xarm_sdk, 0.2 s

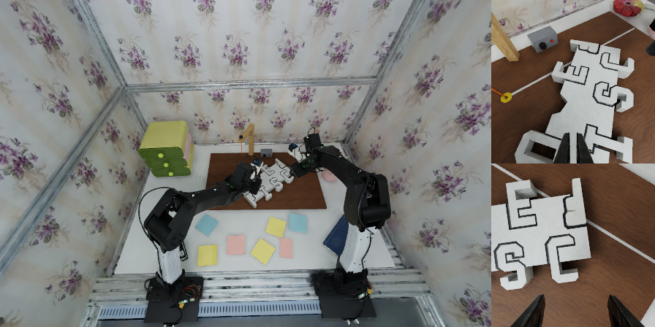R 459 -209 106, 38 22 -90, 51 -86 0, 58. L 411 -14 114, 66 -47 -59, -58 -82 0, 7. Camera -124 35 866, 64 0 -77, -2 -100 -2
right.set_servo_cartesian([458.8, -209.2, 106.1, 179.8, -26.4, 30.8])
right.set_gripper_position(513)
left.set_servo_cartesian([411.1, -14.3, 113.7, -179.6, -54.1, -35.7])
left.set_gripper_position(59)

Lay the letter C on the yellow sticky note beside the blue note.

right.set_servo_cartesian([449.6, -203.3, 98.2, 180.2, -19.7, 34.5])
right.set_gripper_position(512)
left.set_servo_cartesian([411.7, -18.4, 112.3, -180.1, -53.6, -36.0])
left.set_gripper_position(56)
